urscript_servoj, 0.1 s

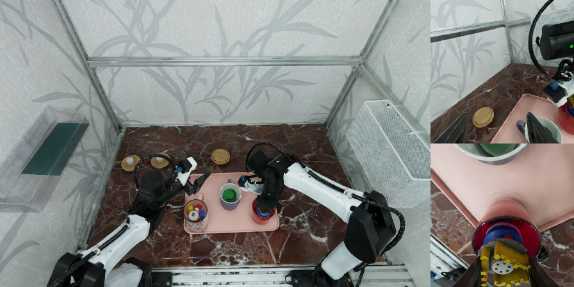R joints 37 94 75 -71 1 -22, 231 -133 119, -1 -1 -100, 85 -52 0, 48. L joints -19 64 28 37 29 11, 307 100 257, 64 -77 -1, -76 -63 -19, 65. Camera -116 57 889, 64 -1 -77, -1 -100 0
servoj([0.6500, 1.6410, 1.3150, -1.2355, 0.0144, -0.3828]) # right
rq_move(126) # right
servoj([-0.3401, 1.1211, 0.4831, 0.6451, 0.4980, 0.1894]) # left
rq_move(82) # left

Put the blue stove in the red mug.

servoj([0.6493, 1.6628, 1.2678, -1.1582, 0.0156, -0.4010]) # right
rq_move(237) # right
